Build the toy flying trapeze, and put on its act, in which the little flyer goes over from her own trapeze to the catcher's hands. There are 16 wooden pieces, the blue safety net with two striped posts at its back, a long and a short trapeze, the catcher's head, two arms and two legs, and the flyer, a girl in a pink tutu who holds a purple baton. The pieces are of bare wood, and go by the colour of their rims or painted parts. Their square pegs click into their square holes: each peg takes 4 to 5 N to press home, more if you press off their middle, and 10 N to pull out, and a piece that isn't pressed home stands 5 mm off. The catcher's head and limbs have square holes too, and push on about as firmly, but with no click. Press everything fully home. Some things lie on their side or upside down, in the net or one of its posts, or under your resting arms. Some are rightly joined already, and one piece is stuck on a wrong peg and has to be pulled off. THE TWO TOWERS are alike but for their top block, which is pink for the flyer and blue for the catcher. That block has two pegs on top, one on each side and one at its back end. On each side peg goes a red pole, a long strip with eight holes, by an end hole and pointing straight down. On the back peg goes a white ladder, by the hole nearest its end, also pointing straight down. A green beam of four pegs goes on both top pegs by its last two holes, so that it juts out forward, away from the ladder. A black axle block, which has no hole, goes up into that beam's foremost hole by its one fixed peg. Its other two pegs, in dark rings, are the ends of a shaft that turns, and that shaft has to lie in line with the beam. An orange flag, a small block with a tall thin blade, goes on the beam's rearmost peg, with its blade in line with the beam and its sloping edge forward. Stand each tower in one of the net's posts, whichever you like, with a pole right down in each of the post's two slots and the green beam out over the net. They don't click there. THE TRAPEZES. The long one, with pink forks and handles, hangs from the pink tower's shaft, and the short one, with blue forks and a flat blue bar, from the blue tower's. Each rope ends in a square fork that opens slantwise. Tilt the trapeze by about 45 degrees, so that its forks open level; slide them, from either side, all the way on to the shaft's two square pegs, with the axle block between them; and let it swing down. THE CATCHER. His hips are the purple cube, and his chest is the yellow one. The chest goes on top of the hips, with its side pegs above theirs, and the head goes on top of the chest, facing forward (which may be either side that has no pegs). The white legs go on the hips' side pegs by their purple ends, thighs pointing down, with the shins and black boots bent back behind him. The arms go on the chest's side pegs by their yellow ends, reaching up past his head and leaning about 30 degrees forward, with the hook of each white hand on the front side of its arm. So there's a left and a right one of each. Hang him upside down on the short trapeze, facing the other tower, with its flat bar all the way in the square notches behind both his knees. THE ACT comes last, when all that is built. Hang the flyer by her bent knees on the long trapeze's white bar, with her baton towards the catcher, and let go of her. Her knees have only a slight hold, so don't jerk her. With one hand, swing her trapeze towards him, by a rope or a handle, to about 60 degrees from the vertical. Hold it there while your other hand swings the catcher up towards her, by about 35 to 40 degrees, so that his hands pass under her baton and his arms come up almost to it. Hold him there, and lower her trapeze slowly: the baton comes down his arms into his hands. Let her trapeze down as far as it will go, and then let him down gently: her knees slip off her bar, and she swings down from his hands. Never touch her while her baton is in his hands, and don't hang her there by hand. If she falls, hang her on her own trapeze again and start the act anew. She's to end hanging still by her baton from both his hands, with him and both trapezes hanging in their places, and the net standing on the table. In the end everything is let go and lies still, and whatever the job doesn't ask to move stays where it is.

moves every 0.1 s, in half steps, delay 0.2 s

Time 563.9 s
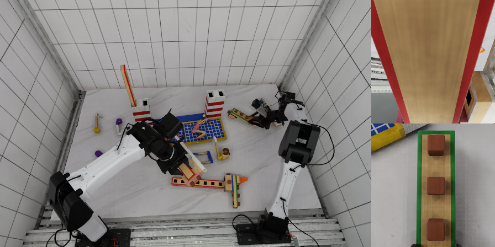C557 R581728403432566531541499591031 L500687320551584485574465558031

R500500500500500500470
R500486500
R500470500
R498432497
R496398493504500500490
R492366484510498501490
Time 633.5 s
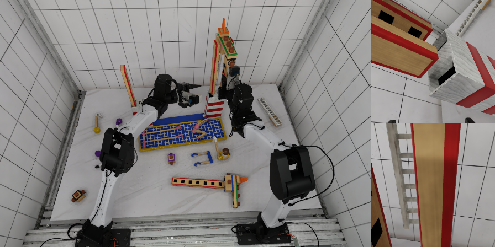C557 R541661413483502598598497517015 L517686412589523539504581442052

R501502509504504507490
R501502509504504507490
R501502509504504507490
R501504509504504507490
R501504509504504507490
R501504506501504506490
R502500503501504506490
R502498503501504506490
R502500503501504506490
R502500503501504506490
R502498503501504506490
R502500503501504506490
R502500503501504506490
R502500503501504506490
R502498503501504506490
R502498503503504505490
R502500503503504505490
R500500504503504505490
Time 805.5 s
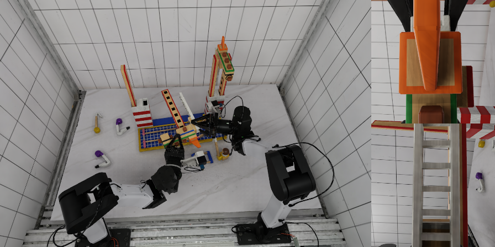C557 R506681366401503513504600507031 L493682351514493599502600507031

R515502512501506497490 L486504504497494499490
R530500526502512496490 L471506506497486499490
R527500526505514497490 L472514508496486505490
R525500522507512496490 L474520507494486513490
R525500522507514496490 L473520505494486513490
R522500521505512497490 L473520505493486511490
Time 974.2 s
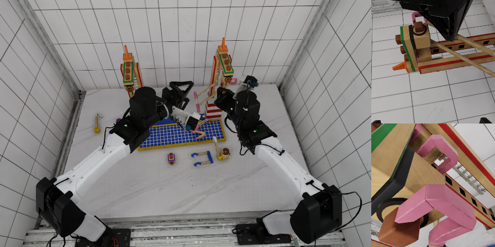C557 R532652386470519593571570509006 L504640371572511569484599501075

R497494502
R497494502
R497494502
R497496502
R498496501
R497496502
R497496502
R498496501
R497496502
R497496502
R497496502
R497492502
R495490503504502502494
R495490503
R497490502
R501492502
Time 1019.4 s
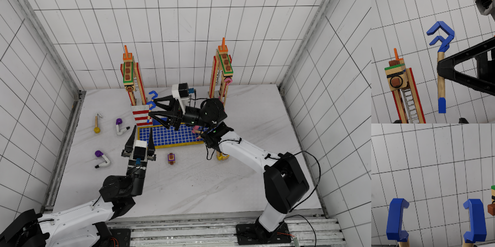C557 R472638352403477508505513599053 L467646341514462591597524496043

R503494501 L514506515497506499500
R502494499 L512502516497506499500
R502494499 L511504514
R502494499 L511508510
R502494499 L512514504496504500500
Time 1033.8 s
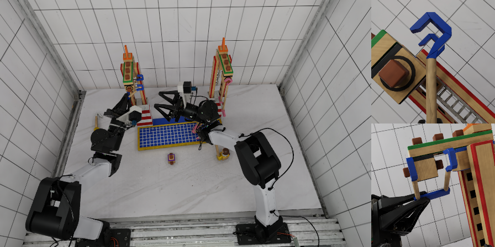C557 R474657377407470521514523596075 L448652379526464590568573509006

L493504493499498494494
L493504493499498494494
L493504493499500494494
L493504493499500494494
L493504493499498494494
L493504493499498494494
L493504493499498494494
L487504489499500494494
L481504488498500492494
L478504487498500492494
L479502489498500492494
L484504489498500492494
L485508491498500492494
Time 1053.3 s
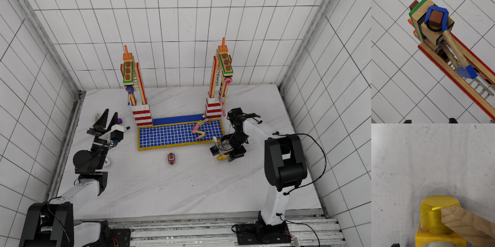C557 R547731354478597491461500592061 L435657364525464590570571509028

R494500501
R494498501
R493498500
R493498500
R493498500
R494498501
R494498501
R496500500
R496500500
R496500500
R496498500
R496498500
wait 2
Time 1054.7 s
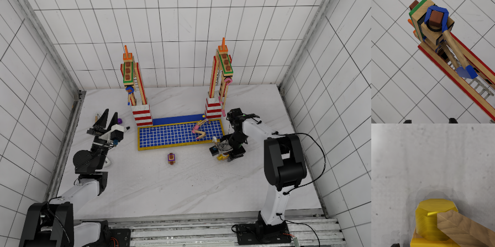C557 R546732355477597492461499592061 L435657364525464590570571509028

R497500499499500503460
R497500499499500503460
R500500500501500502460
R500500500500500500469
R500498500500500500469
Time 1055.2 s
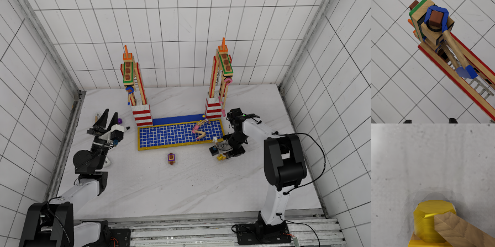C557 R546732355477597492461498592031 L435657364525464590570571509028

R500498500500500500469
R500484500
R500470500
R499440503503500501490
R500410507507502503490
R502394511511502503490
R504382502515504502490
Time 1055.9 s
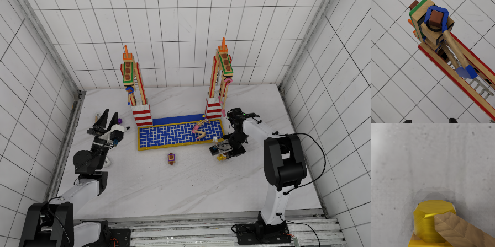C557 R546729355477597491461500592031 L435657364525464590570571509028

R510380494516506504490
R513380487518508503490
R513408490513508502490
R516414476513516499490 L502494492497500499500
R522418463513526499490 L504488484
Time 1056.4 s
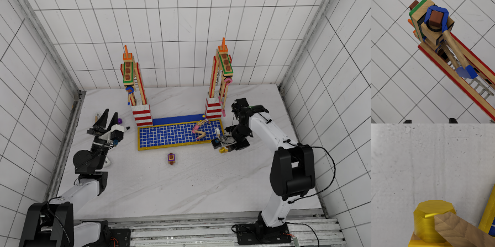C557 R546710355475597500463490592031 L435657364525464590570571509028

R525422457512528497490 L505488481495500499500
R526446451509538495490 L514498473482498497500
R525478452500546493490 L519518474466496495500
R519510458494554490490 L524540474453494491500
R509520473493556488490 L520562483444490492500
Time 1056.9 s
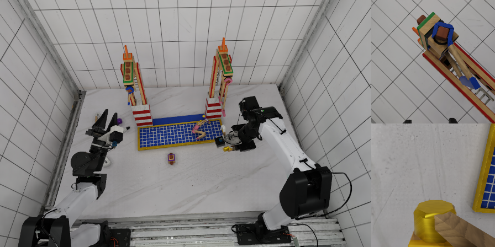C557 R549700347476597509480486597031 L438653359526465590571570507028

R499520494494556487490 L518586487435488493500
R494520509497558488490 L518596484431488495500
R485518521499560487490 L517600471432488500500
R478526525496560486490 L515598460433488501500
R469526533498560485490 L512598451437488504500
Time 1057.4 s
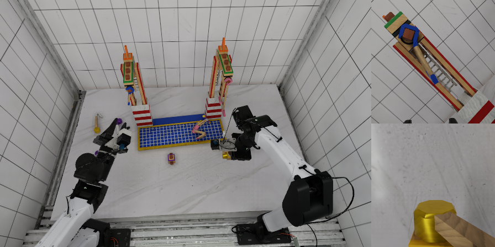C557 R547706342485599506509496599031 L446661352525493596573566486028

R462516545502560485490 L509596443439488504500
R470498547508548490490 L498578454452488506500
R464492552514546492490 L495574449456486505500
R460492550514546492490 L494570445458484504500
R455494549511540491490 L498560443463486504500
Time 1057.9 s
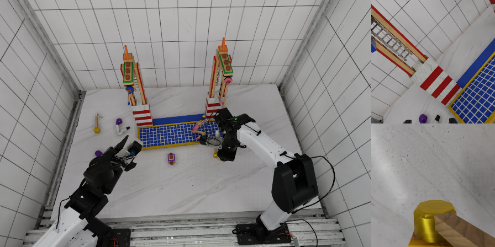C557 R538713345496600502540500592031 L452676341524526593572560465028

R448494546512540493490 L498558440464484503500
R449492543512542493490 L496560439469480503500
R443490542515542493490 L500564434469478503500
R438490540515542493490 L505564443476472496500
R436492537514544496490 L509560457485466491500
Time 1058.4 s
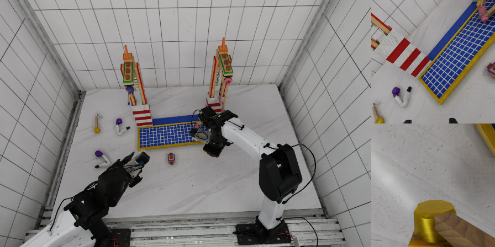C557 R527715351501600504557496582031 L457686329524544586571553453028

R435492535514544496490 L514562466491464485500
R461488528514534496490 L498542482497468488500
R457488526515534498490 L498546489502468485500
R451486523516536500490 L505554492506470482500
R432486527519538500490 L519564489509474480500
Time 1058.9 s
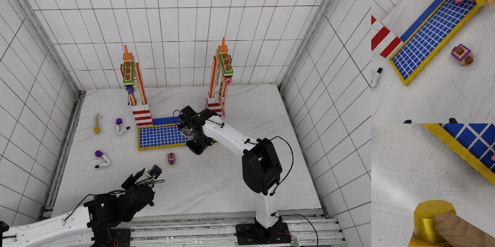C557 R513716354503600507574493567031 L465698321516551584579544458028

R420488523519540505490 L521562492509478480500
R420488518519544505490 L513552499511478479500
R435486516519542505490 L509532504513482478500
R433484513521544508490 L504522507511486484500
R431482507521546511490 L499514505509488488500
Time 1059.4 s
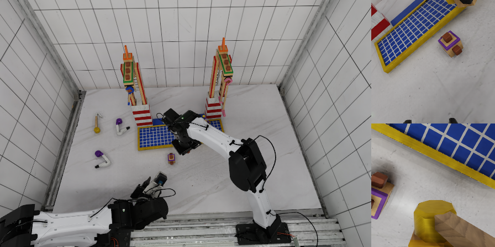C557 R496717354502599513586492550031 L470711318513550586585540464028

R441482510520540509490 L494508506507490493500
R443482507519540512490 L491504505508492498500
R454482505519538512490 L486504504507494500500
R458482504519538512490 L485502502507494503500
R468480513518528510490 L482504502505496504500
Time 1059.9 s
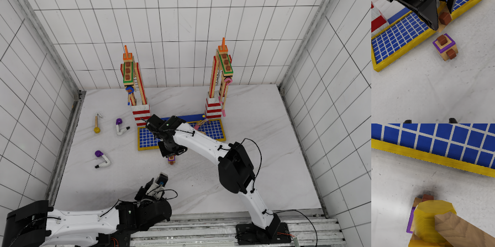C557 R485717350500599517595495530031 L472712319514548587588535467028

R482486513518526510490 L482502502506496506500
R494492513517522508490 L482502502506496506500
R502496511517520508490 L482502502506496506500
R501482509518518510490 L482502502506496506500
R495468515519512512490 L482504502506496506500
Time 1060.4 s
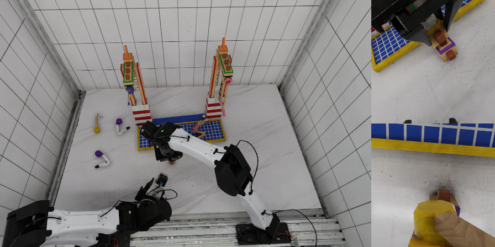C557 R483721347501598518598496517031 L472712319514548587588534467028

R499470514515508509490 L482504502504496507500
R504474514514506508490 L482502502504496507500
R512476512513504506490 L482502502504496507500
R510476513512504504490 L482502502504496507500
R510476513511504503490 L482504502504496507500
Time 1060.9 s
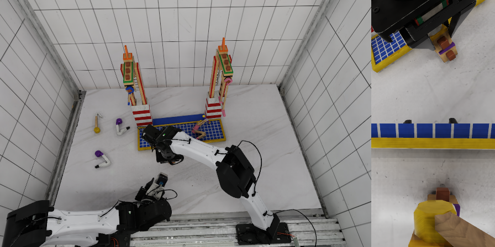C557 R483721347498598521599500514031 L472712319514547587588534467028

R508476514510502501490 L482502502504496507500
R508476514510502501490 L482502502504496507500
R508476514510502501490 L482502502504496507500
R508476514510502501490 L482502502504496507500
R508476514510502501490 L482502502504496507500
R508476514510502501490 L482504502504496507500
R508476514510502501490 L486504499503496505500
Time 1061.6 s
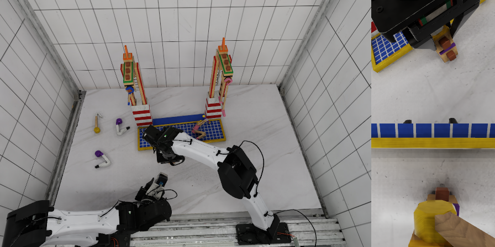C557 R483721347497598521599500513031 L471712319513547587588535468028

R508476514509502499490 L490502499
R507476515509502499490 L495500499
R507476515509502499490 L496500500
R507476515509502499490
R507476515509502499490
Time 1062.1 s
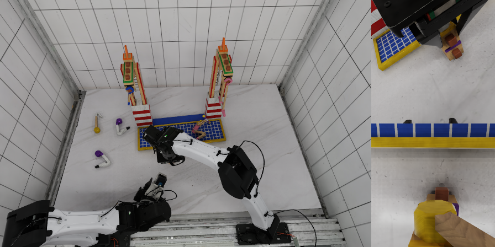C557 R483721347497598521599500513031 L470713319512546588588536469028

R507476515509502499490
R506476513510502501490
R500476512508502502490
R497478511508502505490
R496482509506502506490
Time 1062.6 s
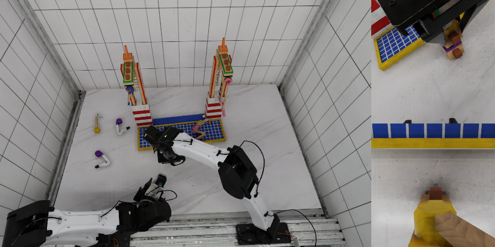C557 R485720347499597523599498513031 L470713319511546588588537469028

R494484509506502506490
R494484509506500506490
R495486508503500505490
R495486508
R494486506
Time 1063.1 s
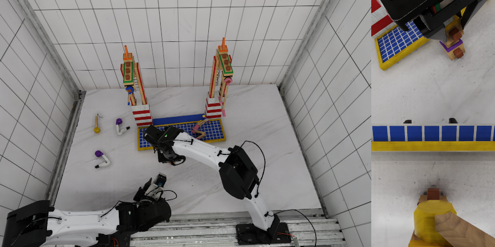C557 R485720347500597524599498512031 L470713319511546588588537470028

R491486505503500505490
R491486505504500507490
R493486507504500507490
R493486507504500507490
R494488506503500505490
R494488506
R494488506
R493488507
R493488507503500505490
R493490507503500505490
R493490507503500505490
R491490508503500505490
R493490507503500505490
R491490508503500505490
R491492508502502508490
R491492508502502508490
R490492506501502506490
R491494505501502506490
R491494505501502506490
R490494506501502506490
R491496505500502507490
R491496505500502507490
R491496505500502507490
R490498506500502507490
R490498506500502507490
R490498506498502508490
R490500506498502508490
R490500506498502508490
R490500506500500507490
R489500505500500507490
R489500505500500507490
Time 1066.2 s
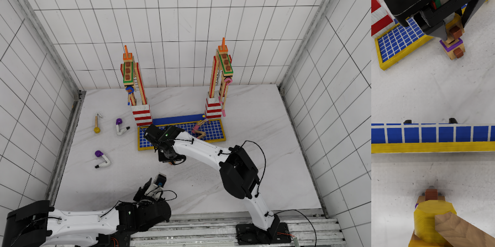C557 R485720348499597523599498511031 L470713319511546588588537470028

R487500506500500507490
R487500506498500508490
R487502506498500508490
R488502507498502508490
R487502506500500507490
R487502506500500507490
R487500506500500507490
R487502506500500507490
R487500506500500507490
R487500506500500507490
R487500506500500507490
R487500506500500507490
R487502506500500507490
R489500505501500506490
R490502504
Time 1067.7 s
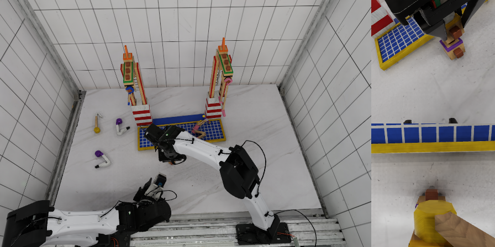C557 R485720348498597522599500511031 L470713319511546588588537470028

R492502502
R494502501
R496502500
R496502500
R496502500
R496502500
R496502500
R496502500
hold
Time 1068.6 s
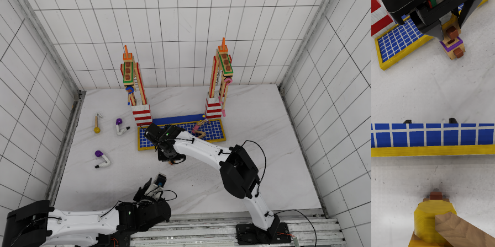C557 R484719349496597523599501511031 L470713319511546588588537470028

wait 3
R502504499
R502504499
R502504499
R503506498
R503506498
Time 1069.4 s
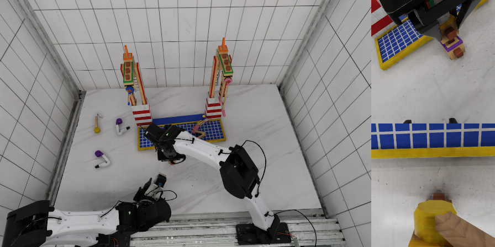C557 R484720349496597523599502511031 L470713319511546588588537470028

R503506498
hold
hold
hold
hold
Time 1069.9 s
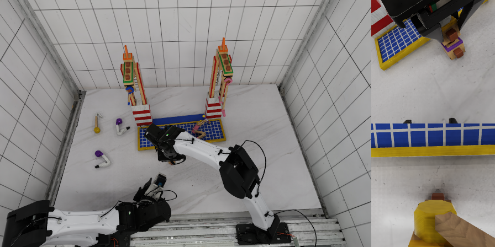C557 R484720348496597523599502511031 L470713319511546588588537470028

hold
R503500501
hold
hold
hold
hold
hold
hold
hold
hold
hold
hold
R498496501
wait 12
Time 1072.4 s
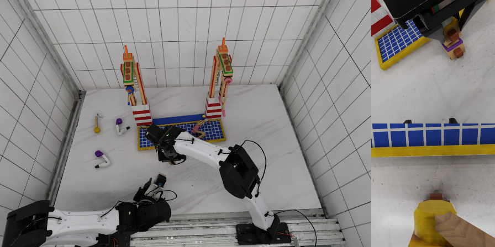C557 R484721349496597523599502510031 L470713319511546588588537470028

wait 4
R498502501
hold
hold
R500504500
R500506500
R500508500
R500508500
R500510500
R500510500
R500510500
R500510500
R500510500
R500510500
R502510499
R503510498
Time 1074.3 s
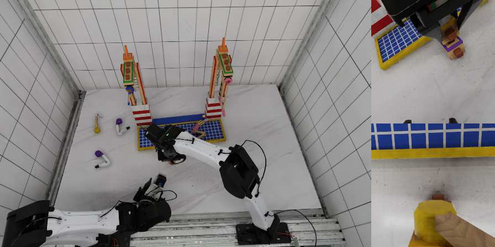C557 R484720349495597523599502510031 L470713319511546588588537470028

R503510498
R505510497
R505510497
R505510497
R505510497
R503510498
R503510498
R505510497
R503508498
R505506497
R505506497
R505504497
R505504497
R505504497
R505504497
R505504497
R503504498
R505504497
R503504498
R503504498
R503504498
R503504498
R503504498
R503504498
R503502498
R502502499
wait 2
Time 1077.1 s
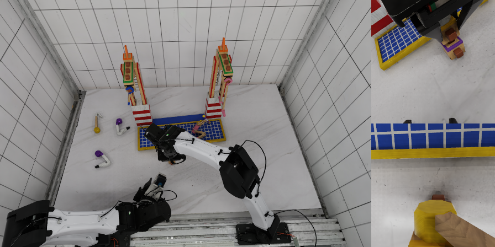C557 R484720349496597523599502510031 L470713319511546588588537470028

hold
hold
R500502500
R500504500
hold
R500504500
R500504500
R500504500
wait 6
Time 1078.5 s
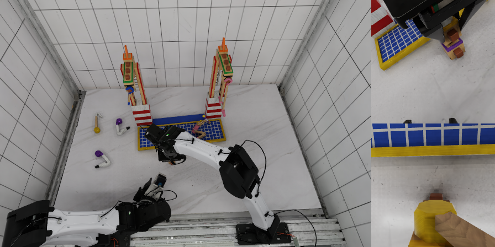C557 R484721349496597523599502510031 L470713319511546588588537470028

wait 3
R501502502
hold
R500504500
R500504500
R502504499
R500504500
hold
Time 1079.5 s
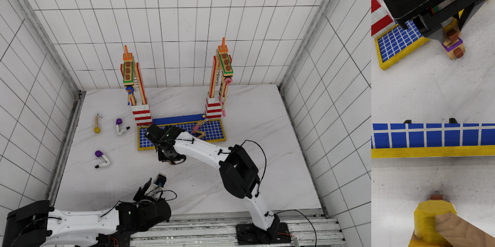C557 R484721349496597523599502510031 L470713319511546588588537470028

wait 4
R500504500
R500504500
R500508500
R500508500
R500510500
R500508500
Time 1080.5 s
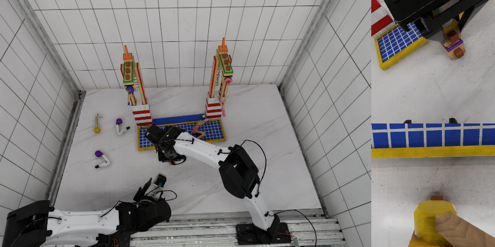C557 R484722349496597523599502510031 L470713319511546588588537470028

R508526490494500494490
R516546481487500489490
R526560470482500485490
R534574460476498480490
R531570462477498481490
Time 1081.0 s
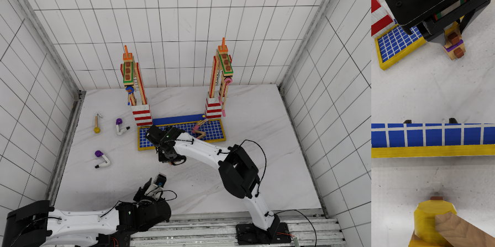C557 R484723349496597523599502510031 L470713319511546588588537470028

R532564464479498480490
R533564466479500480490
R533564466479500480490
R521544478486500485490
R511524491493500493490
R505510497497500495490
R498498504502500499490
R498498504
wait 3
R501484502
R501470502
R501442502501498502490
R503422498500498504490
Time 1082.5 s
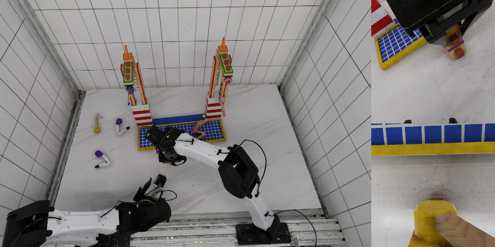C557 R484721349496597523599502510031 L470713319511546588588537470028

R507416496
R507414489495490519490
R507414484494482532490
R505426481494476544490
R492438484496474551490
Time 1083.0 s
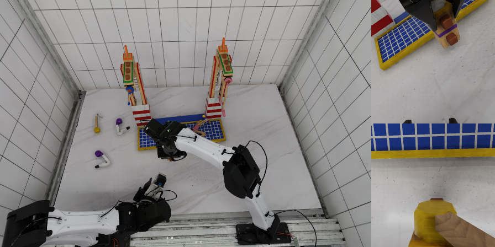C557 R486711348488597519599510513031 L470713319511546588588537470028

R479456485501470556490
R471464487505466558490
R468462489510466559490 L496498509498498501500
R467452492515466563490 L493494519494494501500
R468444494521464565490 L485490544487486501500
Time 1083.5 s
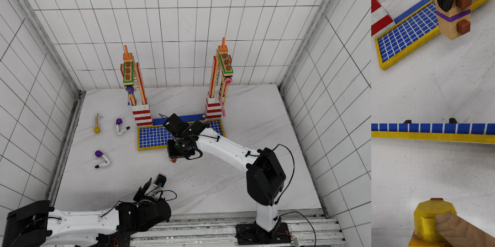C557 R489709344462592512591535523031 L469713320511546588588537470028

R470442493525464564490 L478482567478480502500
R468444498522472552490 L487484552482486502500
R469444495525472548490 L485492549478490502500
R473444493526472547490 L478502549473490502500
R482448490525474545490 L470500558474486500500
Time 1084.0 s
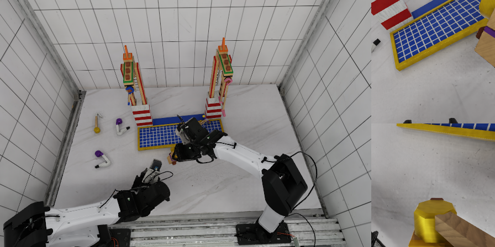C557 R489707342440579510577553536031 L465710329500553585592533479028

R488446488525474545490 L469494561476488496506
R488444488528474546490 L468498559475490494506
R491444485530474545490 L464498564474488492500
R493444481533472546490 L462496565477490489500
R494442478533472546490 L461496563479490485500
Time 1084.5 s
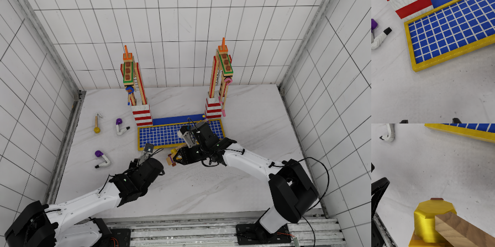C557 R491707339426567509562563546031 L455709343488564576595528491033

R497442476534472545490 L459498560481492484500
R500442474536472544490 L459498563483492484500
R503440470537472545490 L457498564485492483500
R505442466539472544490 L456498562487492482500
R508442463540472543490 L454500563490494480500
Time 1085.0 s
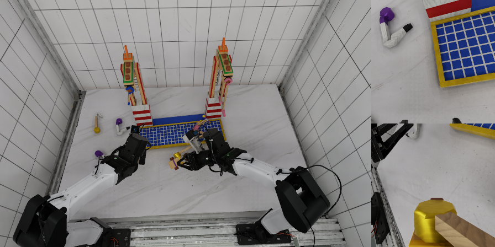C557 R495706334415552507545567559031 L443708355485573567598519502033

R509442462542472542490 L453500561493494481500
R513442459541472540490 L452502564496494482500
R515444456543472539490 L455504568497494480500
R517446452543470539490 L452504571500494481500
R520450448544470537490 L452504574503494482500
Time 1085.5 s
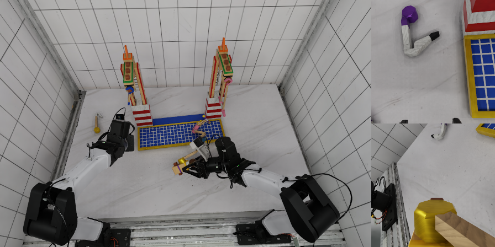C557 R500704327406534503526564572031 L429710367485579559599509514033

R518452449541472533490 L455510577506496482500
R515454451539476530490 L461514575508498486500
R512456458536478528490 L470516570509500488500
R508460467531482523490 L479508557510502489500
R506464475527484521490 L486504553509504492500
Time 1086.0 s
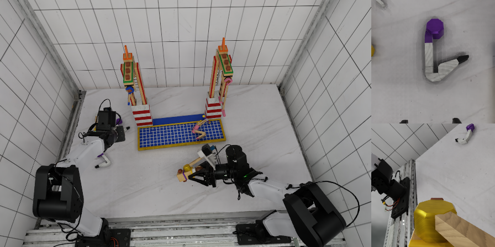C557 R504702320403523498512557581031 L419716377486581557598502521033

R504466476525486518490 L491502550510504494500
R504470479521488515490 L493504549509504495500
R504472479519490512490 L493506542509504495500
R503474482519490512490 L492504537507504496500
R504474484518490510490 L493500535508502498500
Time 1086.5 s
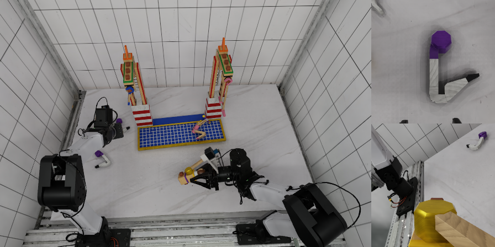C557 R505701317402518495506553585031 L417719382488581558598499522033

R502478485515490509490 L493500535508502498500
R502480487514492508490 L495502534508504498500
R502482487512492509490 L494504532508504498500
R502482487512492509490 L494500529508504498500
R502482487512492509490 L495496526506502499500
